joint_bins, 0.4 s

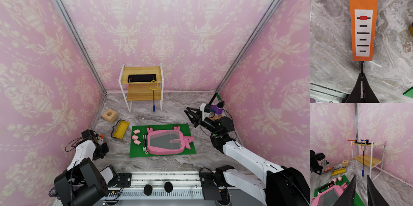R joints 14 66 26 49 -38 6, 308 -125 291, 61 78 12, 79 -62 -1, 25. L joints 36 70 30 -46 1 7, 142 405 27, 7 4 -100, 48 -88 0, 4. Camera -51 64 797, 63 0 -77, 0 -100 0

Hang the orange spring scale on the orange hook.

128 128 128 128 128 128 68 128 128 128 129 128 127 0
